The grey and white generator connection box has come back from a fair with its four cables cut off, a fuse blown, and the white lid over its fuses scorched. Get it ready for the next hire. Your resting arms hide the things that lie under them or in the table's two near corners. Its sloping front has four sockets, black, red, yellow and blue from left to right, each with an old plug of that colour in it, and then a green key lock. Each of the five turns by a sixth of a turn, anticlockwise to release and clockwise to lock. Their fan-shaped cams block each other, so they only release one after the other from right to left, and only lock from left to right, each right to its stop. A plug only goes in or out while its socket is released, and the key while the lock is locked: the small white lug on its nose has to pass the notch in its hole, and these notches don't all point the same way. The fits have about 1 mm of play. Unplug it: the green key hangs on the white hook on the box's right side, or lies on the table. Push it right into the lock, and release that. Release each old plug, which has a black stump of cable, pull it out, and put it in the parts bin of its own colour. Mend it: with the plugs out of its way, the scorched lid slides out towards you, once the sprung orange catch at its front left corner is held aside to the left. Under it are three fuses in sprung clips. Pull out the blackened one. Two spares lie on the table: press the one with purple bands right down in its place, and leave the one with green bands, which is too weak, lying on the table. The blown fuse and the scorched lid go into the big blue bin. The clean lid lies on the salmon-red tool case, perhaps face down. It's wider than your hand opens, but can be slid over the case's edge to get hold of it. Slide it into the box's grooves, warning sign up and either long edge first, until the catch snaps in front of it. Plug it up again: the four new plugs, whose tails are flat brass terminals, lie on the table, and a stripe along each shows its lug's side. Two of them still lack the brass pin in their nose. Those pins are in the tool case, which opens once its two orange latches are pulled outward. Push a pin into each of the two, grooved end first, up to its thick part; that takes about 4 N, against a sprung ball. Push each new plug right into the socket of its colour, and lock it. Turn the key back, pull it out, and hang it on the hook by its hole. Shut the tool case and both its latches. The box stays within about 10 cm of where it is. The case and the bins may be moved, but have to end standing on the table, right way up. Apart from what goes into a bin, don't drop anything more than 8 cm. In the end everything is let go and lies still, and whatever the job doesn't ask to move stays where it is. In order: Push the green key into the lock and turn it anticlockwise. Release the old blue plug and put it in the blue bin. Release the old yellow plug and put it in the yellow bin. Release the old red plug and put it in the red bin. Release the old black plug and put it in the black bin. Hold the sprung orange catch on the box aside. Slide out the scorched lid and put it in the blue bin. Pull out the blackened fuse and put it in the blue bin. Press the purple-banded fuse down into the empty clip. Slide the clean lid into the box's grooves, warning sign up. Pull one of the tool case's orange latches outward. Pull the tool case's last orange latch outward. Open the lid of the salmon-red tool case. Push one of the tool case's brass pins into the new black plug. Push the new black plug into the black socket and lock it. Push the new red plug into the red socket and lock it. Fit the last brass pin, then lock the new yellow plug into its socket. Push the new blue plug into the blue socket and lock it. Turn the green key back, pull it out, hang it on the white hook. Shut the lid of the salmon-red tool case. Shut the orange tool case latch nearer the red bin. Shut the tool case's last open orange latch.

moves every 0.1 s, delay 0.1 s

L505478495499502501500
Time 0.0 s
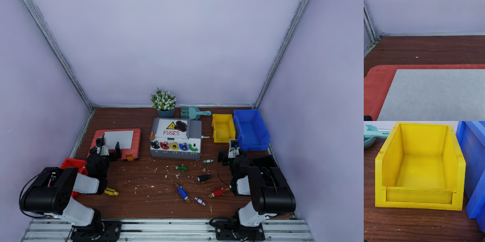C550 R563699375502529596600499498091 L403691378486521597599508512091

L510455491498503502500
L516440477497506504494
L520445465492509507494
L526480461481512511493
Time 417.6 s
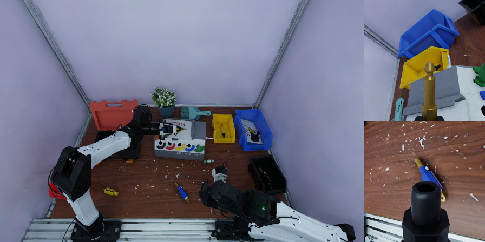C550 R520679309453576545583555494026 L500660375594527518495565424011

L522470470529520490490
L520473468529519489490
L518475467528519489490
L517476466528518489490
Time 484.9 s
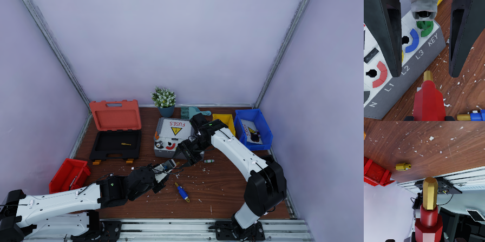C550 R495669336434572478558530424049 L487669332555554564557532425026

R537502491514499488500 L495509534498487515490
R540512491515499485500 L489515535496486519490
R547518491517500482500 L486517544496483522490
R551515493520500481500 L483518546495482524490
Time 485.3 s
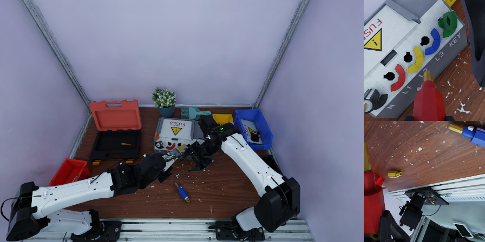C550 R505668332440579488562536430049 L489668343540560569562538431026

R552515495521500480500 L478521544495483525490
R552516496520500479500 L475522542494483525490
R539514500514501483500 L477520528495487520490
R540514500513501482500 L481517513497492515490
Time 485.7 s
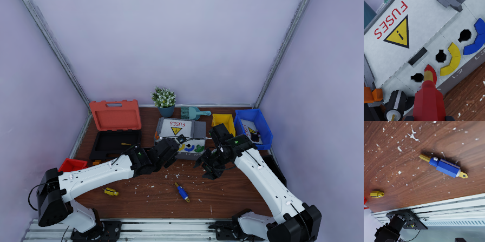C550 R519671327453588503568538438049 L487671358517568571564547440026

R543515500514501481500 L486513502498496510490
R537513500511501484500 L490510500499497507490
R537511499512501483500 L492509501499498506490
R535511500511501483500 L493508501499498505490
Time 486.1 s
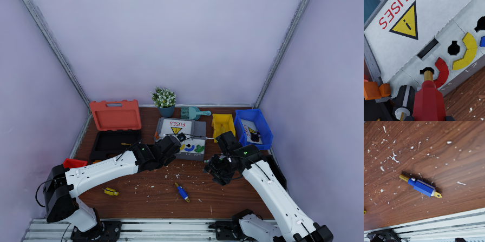C550 R528674325465593514573536443049 L484672360510570571563551441026

R537513499511502483500 L495508501499498504490
R529508502508502487500 L497507501499498503490
R526507503507502488500 L498504501
R523507504506502488500
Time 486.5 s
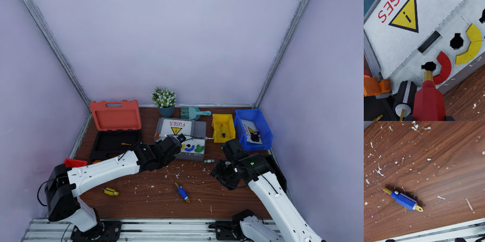C550 R536676323475594523577534446049 L482674360506571570562553442026

R522508502505502488500 L500498501
R521505503505503490500 L501497501
R519504503505502491500 L501498501
R518505502504502491500
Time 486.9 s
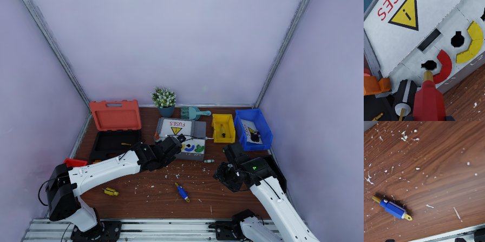C550 R540678322482595526580530448049 L482675360505571570562553442026

R517505502504502491500
R517504503504503491500
R515503503503503492500
R512502504502502493500
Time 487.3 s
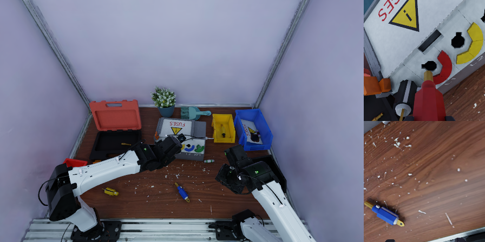C550 R543678322486594530581528448049 L482674360505571570562553442026

R510502504501502495500
R509502504501502495500
R508502504501502496500
R507502503501502496500
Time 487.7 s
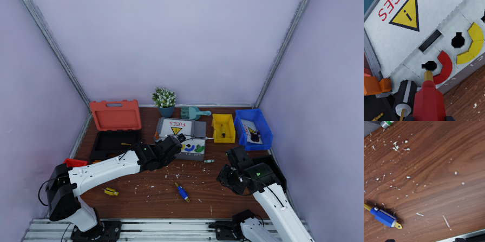C550 R544678322487594531581528449049 L482674360505571570562553442026

R506501503500502497500
R505501503500502497500
R503501502
hold
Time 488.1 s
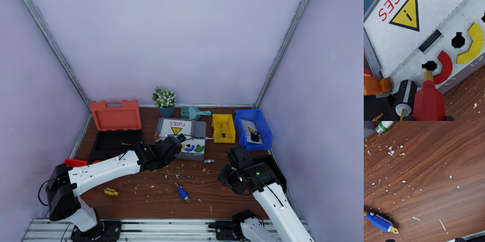C550 R546679322491594532581525448049 L482674360505571570562553442026

hold
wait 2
L501502502
L502504504500500499490
L502505504
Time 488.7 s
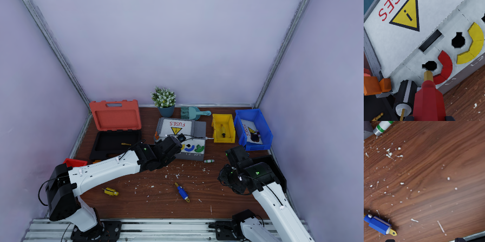C550 R546679322492595532581524447049 L482674360505571570562553442026

L503507504499500498490
L504509504498500498490
L503509503
L504508501
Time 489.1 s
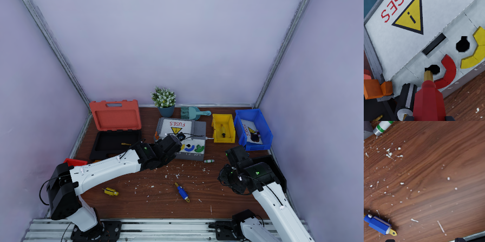C550 R546679322492595532581524447049 L482675362505570571564552444026

L504506499
L504505498
L504505498
L503505498
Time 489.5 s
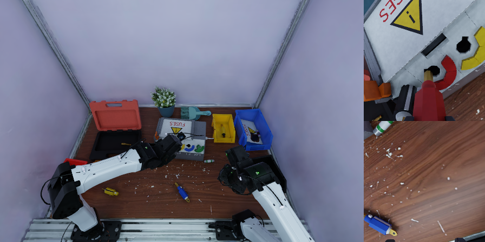C550 R546679322492595531581524447049 L482676363505571571564552443026

L503505498
L501506499
L500506500
L500506501
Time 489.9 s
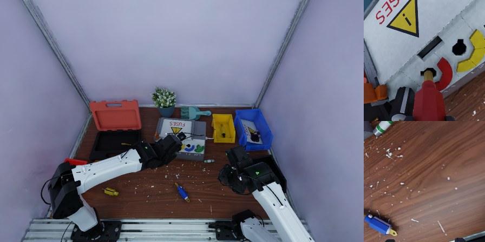C550 R546679322492595531581525447049 L483676362507571570564550442026

L499507502
L498508504
L498509505
L497508505
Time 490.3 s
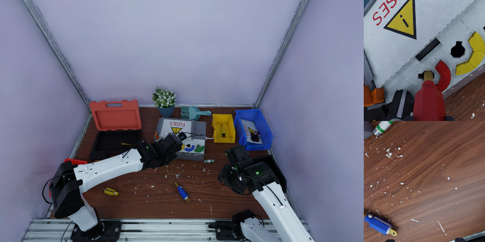C550 R546679322492595531581525447049 L484677363507572569565550442026

L499508505
L499509505
L499508504
L499508505
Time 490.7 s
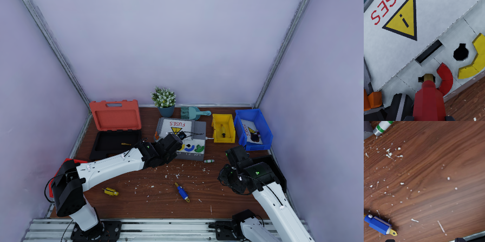C550 R546679322492595531581525447049 L484679365507572569566549443026

L499508505
L498507504
L498506503
L499504501
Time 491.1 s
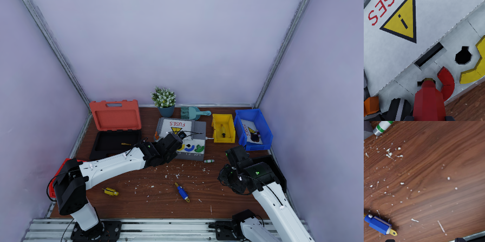C550 R546679322492595531581525447049 L484681367507572569566549443026

L498503500
L499503500
L499504500
L499504501
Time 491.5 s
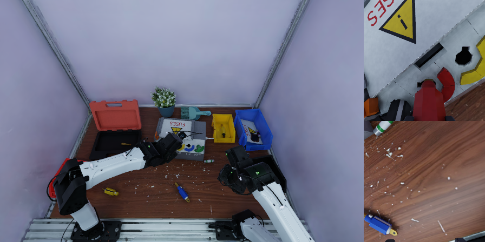C550 R546679322492595531581525447049 L484681367507572569566549443026

L499505502
L498504502
L498503501
L498502500
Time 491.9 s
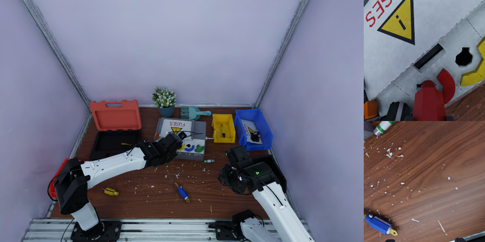C550 R546679323492595532581525447049 L484682367507572570565550442026

L498502500
L499502500
L499502500
L499502500
L499502500
L499502500
L499502500
L499502500
L497504499499499502490
L494506498498499503490
L492508497498499504490
L490510496497499505490
L488512495496499506490
L486513494495498507490
L486513494495499507490
L486513494495499507490
L485516493495498508490
L483517493494498509490
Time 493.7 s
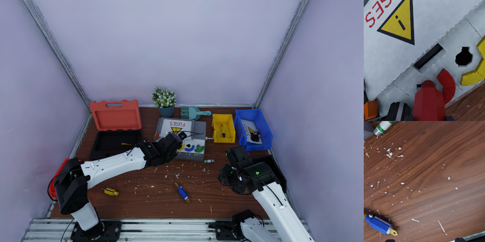C550 R546679323492595532581525447049 L484682367507572570564550442026

L483518494494498509490
L483518494494498509490
L486516496495498508490
L488515497496498507490
L489514498496499506490
L491513500497499505490
L494511501498499504490
L495511502498499503490
L496512504498499502490
L497513507
L497513508499499501490
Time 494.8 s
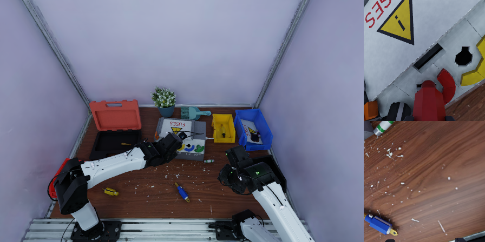C550 R546679323492595532581525447049 L484682367507572570564551442026

L499514510
L500516513
L500500500500500500490
L500500500
